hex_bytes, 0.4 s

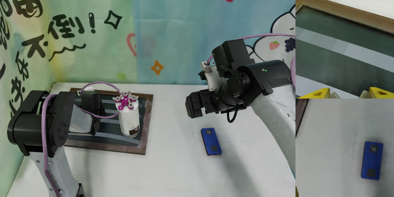R 172 465 370, -10 89 45, 97 0 23, 90. L -248 698 550, -26 57 78, 95 0 31, 34. Camera 726, -1 76 65, 100 1 0

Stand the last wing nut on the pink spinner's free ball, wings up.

8008008008008008000CE79F7F983A8048BD7EDAEB
